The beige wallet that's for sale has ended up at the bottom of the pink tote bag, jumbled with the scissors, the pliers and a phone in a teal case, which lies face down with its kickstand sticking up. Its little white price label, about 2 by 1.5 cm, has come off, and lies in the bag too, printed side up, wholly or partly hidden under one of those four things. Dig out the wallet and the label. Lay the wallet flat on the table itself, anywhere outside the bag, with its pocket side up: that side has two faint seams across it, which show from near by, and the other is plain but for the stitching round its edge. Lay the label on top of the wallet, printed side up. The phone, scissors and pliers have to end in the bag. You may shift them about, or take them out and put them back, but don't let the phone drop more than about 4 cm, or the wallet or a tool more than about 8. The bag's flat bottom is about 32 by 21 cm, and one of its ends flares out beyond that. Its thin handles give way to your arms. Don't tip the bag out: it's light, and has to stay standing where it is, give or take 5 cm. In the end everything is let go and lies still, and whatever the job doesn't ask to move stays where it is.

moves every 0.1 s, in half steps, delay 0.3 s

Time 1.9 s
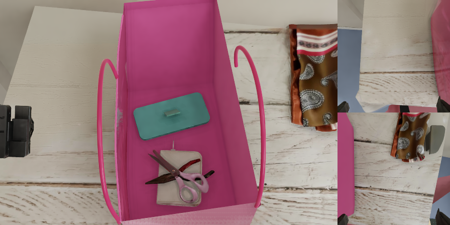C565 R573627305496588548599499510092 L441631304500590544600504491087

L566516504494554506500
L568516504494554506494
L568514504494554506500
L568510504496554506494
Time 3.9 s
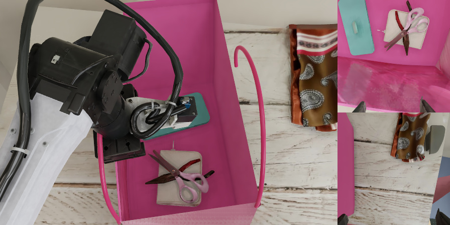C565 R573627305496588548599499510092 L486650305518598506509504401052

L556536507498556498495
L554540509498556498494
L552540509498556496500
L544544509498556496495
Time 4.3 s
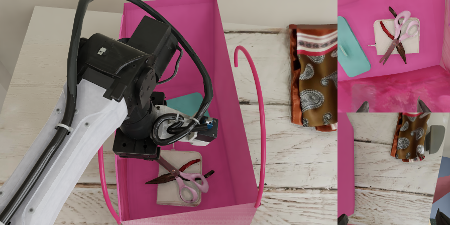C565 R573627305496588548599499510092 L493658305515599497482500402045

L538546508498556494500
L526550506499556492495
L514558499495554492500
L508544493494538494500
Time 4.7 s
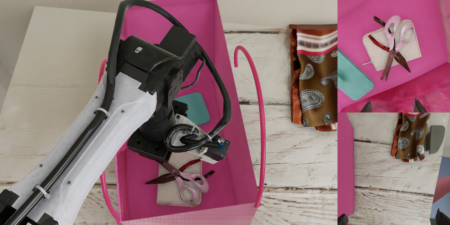C565 R573627305496588548599499510092 L498666307512599490457496410039

L508542495494526494500
L508538497497516492500
L508540497494512494500
L508530493494508496500
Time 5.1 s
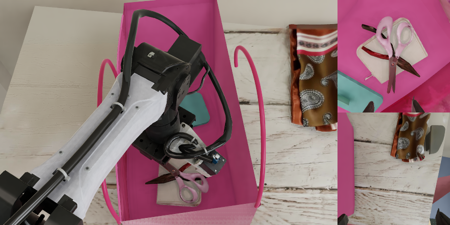C565 R573627305496588548599499510092 L498674308510599487439496421036

L508526495496506494500
L508526497496502494500
L508524495496502496500
L508522495496502496500
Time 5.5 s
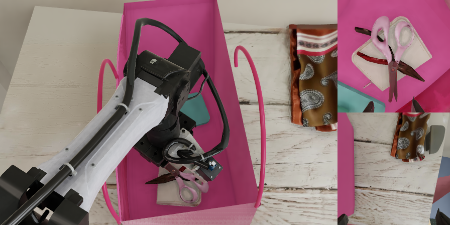C565 R573627305496588548599499510092 L498679307510599487436496424036

L508522497496502496500
L508524497496500496500
L508522497496500496500
L506518494494500496500
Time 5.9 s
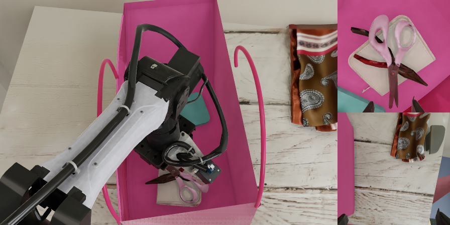C565 R573627305496588548599499510092 L498681307511599487435497424036

L506512496494500496500
L508508497496500496500
L510508497496502496500
L510508497496502496500
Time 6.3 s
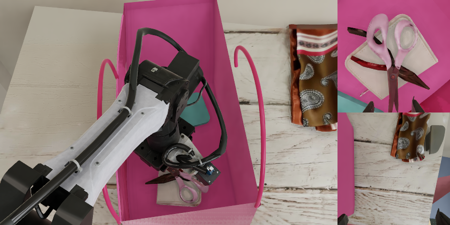C565 R573627305496588548599499510092 L498683307510599487435496424036

L508508499496500496500
L508508499496500496500
L508508499496500494500
L508508497496500494500
L508508497496502496500
L508506497496502496500
L510504497496502496500
L508504497496500496500
L508506499496500496500
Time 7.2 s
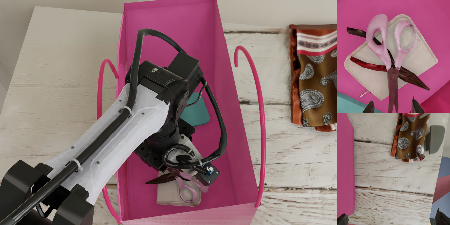C565 R573627305496588548599499510092 L498684307511599486435496424036

L508506499496500496500
L512508495496500496500
L517514491496498496500
L510524493496498496500
L504534494494498496500
L504536494494498496500
L504536494494498496500
L506532492494498496500
L506522492494498496500
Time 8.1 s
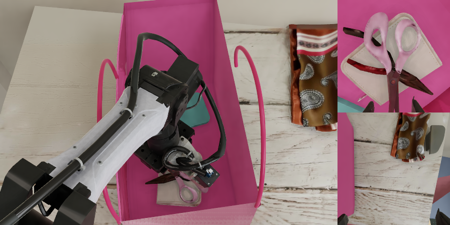C565 R573627305496588548599499510092 L498687307511599487435497424036

L508520495494500496500
L508520497496500496500
L508526495496500496500
L506526492494498496500
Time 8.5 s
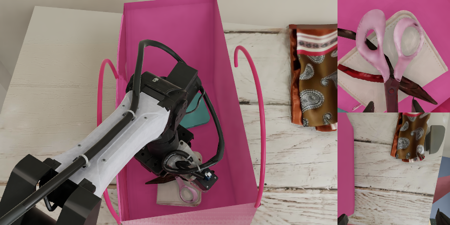C565 R573627305496588548599499510092 L498690307511599487435497424036

L506522494494498496500
L508514495494498496500
L508510495496500496500
L508510495496500496500
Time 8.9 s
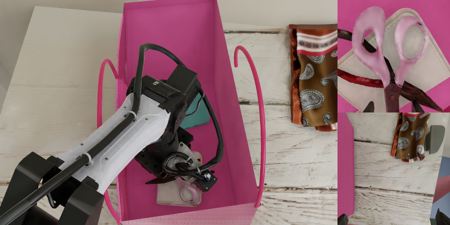C565 R573627305496588548599499510092 L498693307511599487435497424036

L508510495496498496500
L508510497496498496500
L508508497496498496500
L506508496496498496500
L506508496496498496500
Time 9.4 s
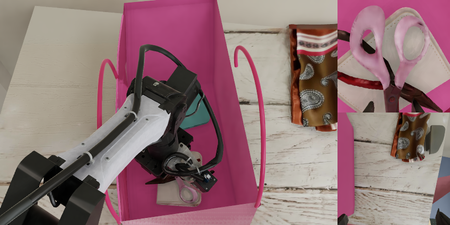C565 R573627305496588548599499510092 L498693307511599487435497424036

L508508497496498496500
L508508495496498496500
L508508497496498496500
L506508496494498496500
L506508496494498496500
L508508495496498496500
L508508495496500496495
L508508495496500496495
L508508497496498496490
L508508497496498496490
L508508497496498496490
L508508497496498496490
L506508496496498496490
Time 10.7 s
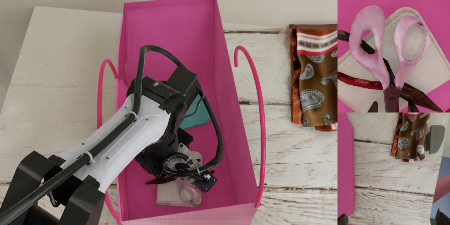C565 R573627305496588548599499510092 L498694307511599487435497424024

L506508494494498496492
L504506494494498498493
L506506494496500498495
L506506494496500498495
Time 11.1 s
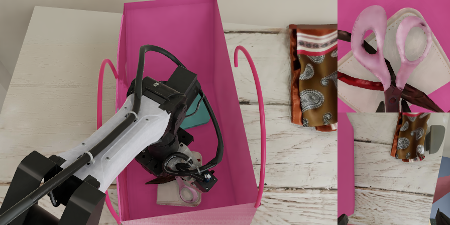C565 R573627305496588548599499510092 L498694307511598487435497424014

L502480496496498498505
L500456498
L500432502
L507414514502500492500
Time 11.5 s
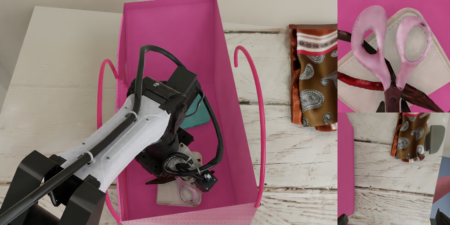C565 R573627305496588548599499510092 L498694307511598487435497424014

L511428521509500491500
L511450521511500491500
L505464514508500493500
L505464514508500493500
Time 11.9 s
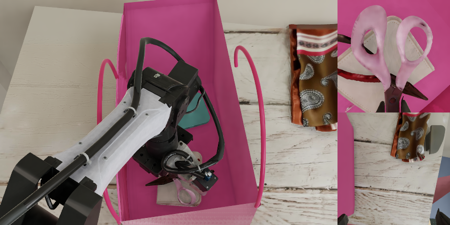C565 R573627305496588548599499510092 L498687305509598482436492424014

L505464514508500493500
L505466514508500493500
L505466514508500493500
L505466514508500493500
L505466514508500493500
L505466514508500493500
L505466514508500493500
L505470510506500492500
L504478506504500494500
L504486502
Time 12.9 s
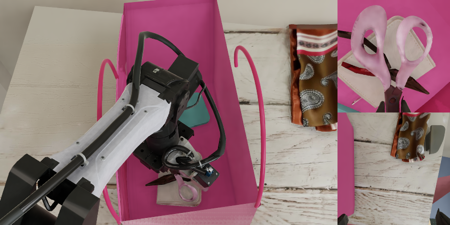C565 R573627305496588548599499510092 L498685306510598483436493423014

L502492500
L502494500
L502494500
L502494500
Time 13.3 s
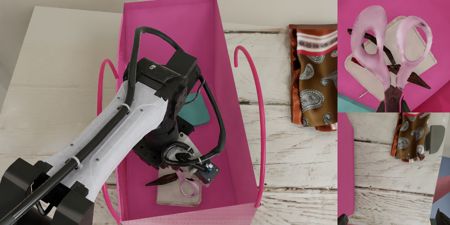C565 R573627305496588548599499510092 L498683307512598484436496423014

L502494500
L502494502
L502494500
L500494500
L500494500
L500494500
L511498513502486498500
L522502527500470500500
L520508537500456498500
L510520539496448496500
L500536534490444495500
L496540534488442495500
L498542532486442497500
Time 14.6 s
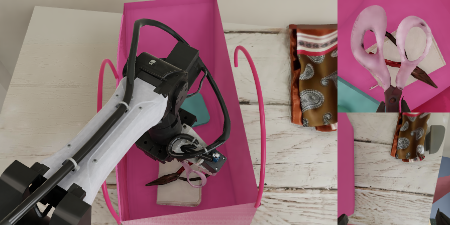C565 R573627305496588548599499510092 L501680312518598490448501415014

L500546528484442497500
L500550528484442495500
L498550530486442495500
L506562524484446495500
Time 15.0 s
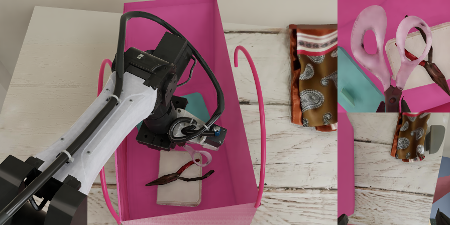C565 R573627305496588548599499510092 L501682318524597496473502404014

L515574515482452497500
L514576501480464501500
L507576488482476503500
L505572486484486503500
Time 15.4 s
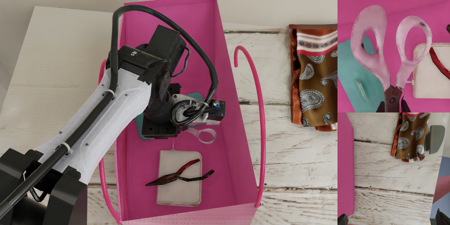C565 R573627305496588548599499510092 L503684326530595504499505400014

L503572484486490505500
L503570482486494505500
L499568482486494505500
L499566482488496505500
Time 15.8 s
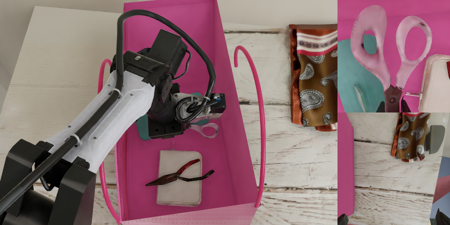C565 R573627305496588548599499510092 L504689327531595505508502400014

L499564480488498505500
L499564480488498505500
L499562480488498505500
L499556480488498505514
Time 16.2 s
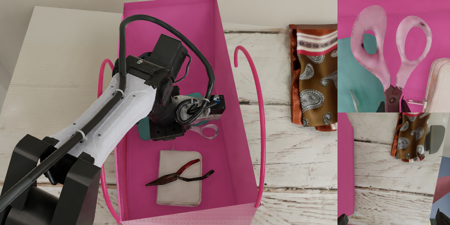C565 R573627305496588548599499510092 L504692327531595505510502401014

L499552478488498505512
L499548480488498505507
L499548478488498505500
L499548478488500505500
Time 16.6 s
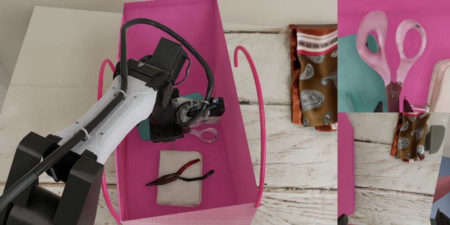C565 R573627305496588548599499510092 L504694327531595505510502401026

L499548478488500505500
L499548480488500505500
L497548480488500505500
L497548480488500505500
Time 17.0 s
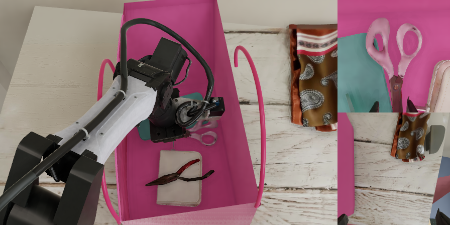C565 R573627305496588548599499510092 L504694327531595505510501401026

L497546480490500505500
L497546480490500505500
L497548480488500505500
L497546480490500505500
L497546480490500505500
L497546480490500507500
L497544482490500507500
L497544482490500505500
L497544482490500505500
L497544482490500505500
L497544482490500505500
L497544482490500505500
L499538482490500505500
L501526488494500504500
L501518492
L501518490
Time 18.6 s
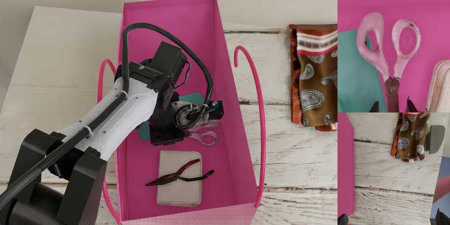C565 R573627305496588548599499510092 L504698326530595502510499401026

L501518490
L501518490
L501518490496500504500
L501518490496500504500
L501518490
L501518490
L501518490
L501516492
L500474494
L500432496
L494398496
L495374514510500497500
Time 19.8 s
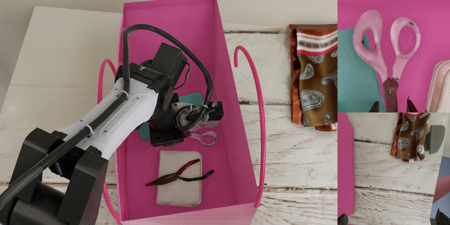C565 R573627305496588548599499510092 L504697325530595501510498401026

L487376487516496501500
L482374461522492505500
L484392441519484509509
L487422423513478513509
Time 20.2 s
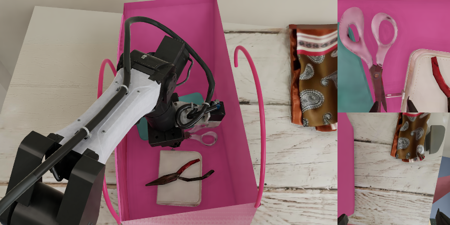C565 R573627305496588548599499510092 L502688320525596492510489401026

L486452433507474514505
L482478441503468512500
L481490453503466508500
L484488469506472504500
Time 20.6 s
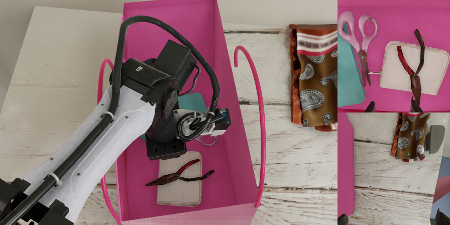C565 R573627305496588548599499510092 L502677308521598499516495401034

L491492489510480501500
L492498501510488499500
L492502503510492499500
L494492506510494499500
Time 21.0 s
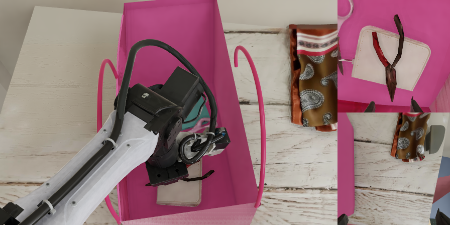C565 R573627305496588548599499510092 L500680300516599498528493404034

L494488506510496499500
L496488508510498499500
L496490508510498499500
L496490508510498499500
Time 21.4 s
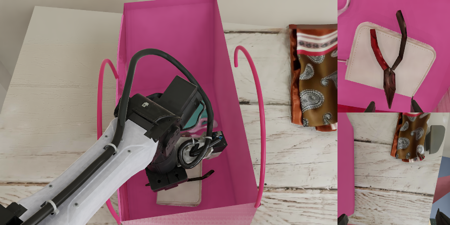C565 R573627305496588548599499510092 L499684300516599498531493405034

L496492508510498499500
L496492508510498499500
L498488508508498499500
L498482508508500499500
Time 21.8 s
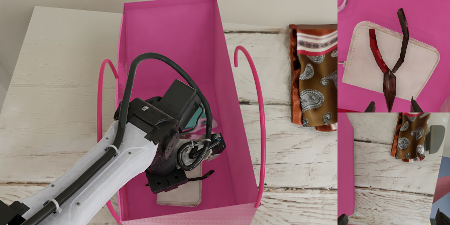C565 R573627305496588548599499510092 L499687300516599499532494405034

L497480510508500499500
L497480510508500499500
L497480510508500499500
L497480510508500499500
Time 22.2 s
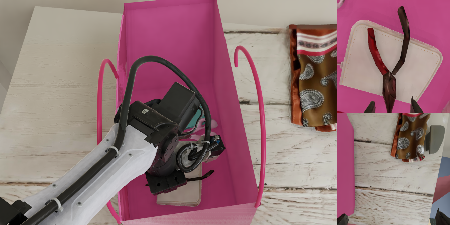C565 R573627305496588547599499510092 L499688300516599499532494405034

L497480510508500499500
L497480510508500499500
L499480508508498499500
L499482508506500498500
L500490506
L500494504
L502494504
L502494504
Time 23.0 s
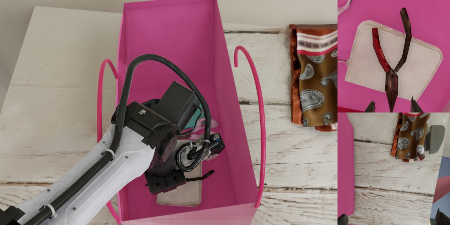C565 R573627305496588548599499510092 L499686300516599502532496405034

L502494504
L502494504
L502494504
L502494504
L500494504
L502494504
L502494504
L504508504
L504522504
L502522502
L495534492
L493542490496502504500
L493544490494502504500
L493538488494502506500
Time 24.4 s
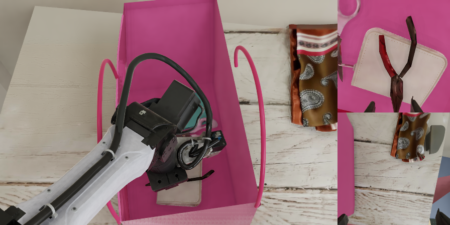C565 R573627305496588547599499510092 L500687302518598505532499405034

L495538488492502505500
L493542488492502505500
L493548488492502505500
L493550486490502505500
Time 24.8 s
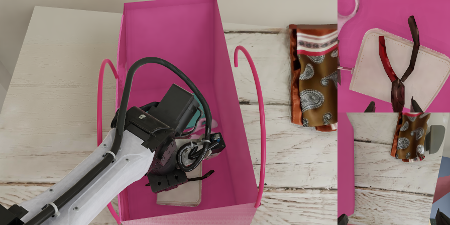C565 R573627305496588547599499510092 L500689303519598506532500405034

L493548486490502505500
L493542486492502505500
L491536483492502505500
L491532483492502505500
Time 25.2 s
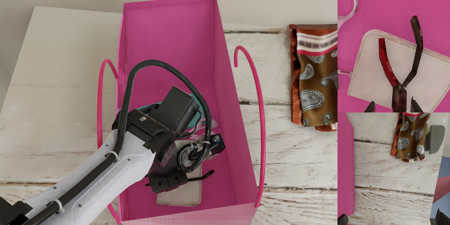C565 R573627305496588547599499510092 L500691303519598507531500405034

L493530486492502505500
L493528488492502505500
L493528488492502505500
L493528488492502505500
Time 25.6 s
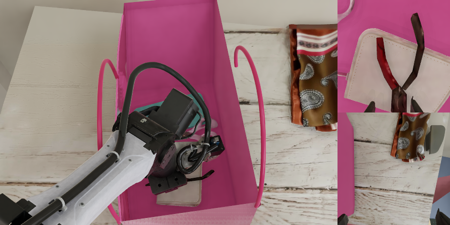C565 R573627305496588547599499510092 L500692303519598506531500405034

L493528488492502505500
L493528488492500505500
L495524488492500503500
L497516492
L497512492
L496512494
L497512492
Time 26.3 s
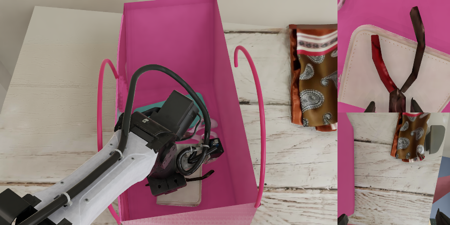C565 R573627305496588547599499510092 L500694302517598504531499405034

L499512492
L499512492
L499512492
L497512492
L497512492
L496510494
L498510494
L499510492496500502495
L498510494496500502495
L498510494496500502490
L498510494496500502490
L498510494498500502490
L498510494498500502490
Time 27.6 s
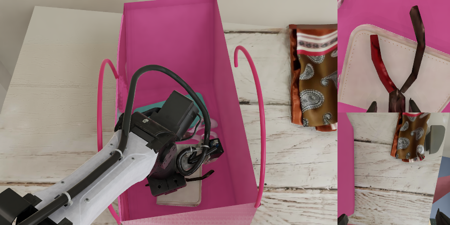C565 R573627305496588547599499510092 L500694302517598504531499405027

L496510494496500502490
L496510494498500502491
L496510494498500502495
L496510494498500502495
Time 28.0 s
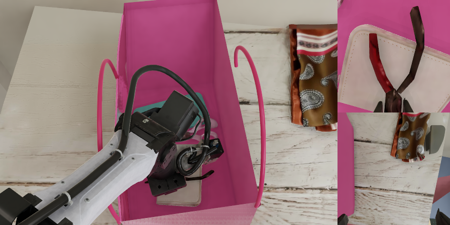C565 R573627305496588547599499510092 L500695302517598504531498405018

L498484496498500502495
L498458498496500502505
L500434504
L507416514
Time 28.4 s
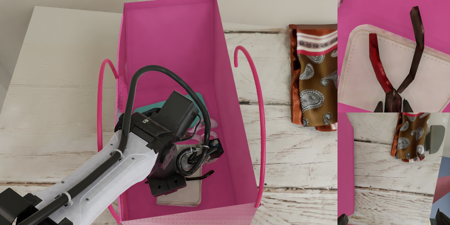C565 R573627305496588547599499510092 L500695302517598504531498405018

L516426527512500493500
L517446523513500491500
L511460517510500493500
L509462515510500493500
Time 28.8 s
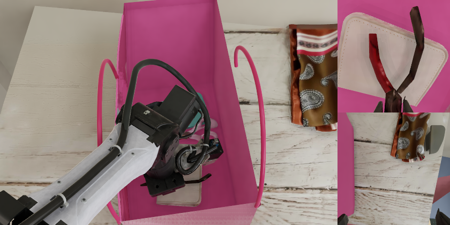C565 R573627305496588547599499510092 L499688300514599499531494405018

L509462515510500493500
L509462515510500493500
L509462515508500495500
L509462515508500495500
L509466515510500493500
L507472510508500495500
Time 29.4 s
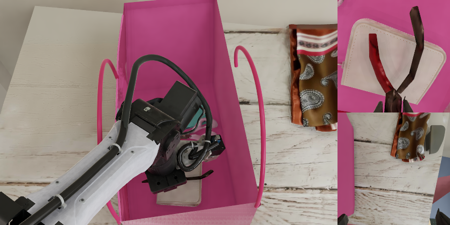C565 R573627305496588547599499510092 L499687300514599499531495405018

L505474508506500494500
L503478508506500496500
L506478506506500496500
L506478506506500496500
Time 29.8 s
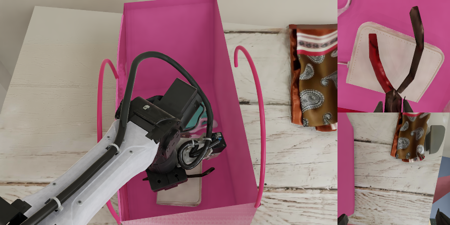C565 R573627305496588547599499510092 L499686301515599500531495405018

L503478508506500496500
L503478508506500496500
L503478508506500496500
L503478508506500496500
L503478508506500496500
L506480506506500496500
L506484506
L502492504
L500496502
hold
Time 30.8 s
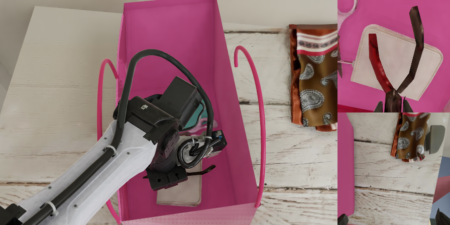C565 R573627305496588547599499510092 L499684302516599503531498405018

hold
hold
hold
L502496502
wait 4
L499504480486508499500
